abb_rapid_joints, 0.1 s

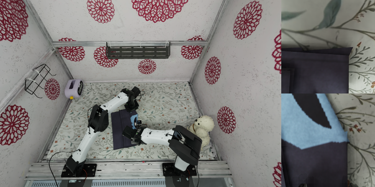R joints 62 94 51 -36 18 60, 189 -63 25, 37 0 -93, 1 -100 1, 43. L joints -37 148 134 -70 3 -62, 417 -14 23, 9 -12 -99, 42 -90 14, 32. Camera -130 -67 875, 65 -1 -76, -1 -100 0
T_ROB_R: MoveAbsJ [61.6,94.2,50.9,-36.2,17.9,59.8], vmax, fine, tool0;
T_ROB_R: g_MoveTo 43.0;
T_ROB_L: MoveAbsJ [-36.6,147.6,133.9,-69.5,3.0,-61.9], vmax, fine, tool0;
T_ROB_L: g_MoveTo 32.2;

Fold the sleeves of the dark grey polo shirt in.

T_ROB_R: MoveAbsJ [60.9,95.1,49.0,-33.8,17.6,59.3], vmax, fine, tool0;
T_ROB_R: g_MoveTo 41.9;
T_ROB_L: MoveAbsJ [-37.0,148.0,131.8,-65.8,3.1,-61.8], vmax, fine, tool0;
T_ROB_L: g_MoveTo 31.6;
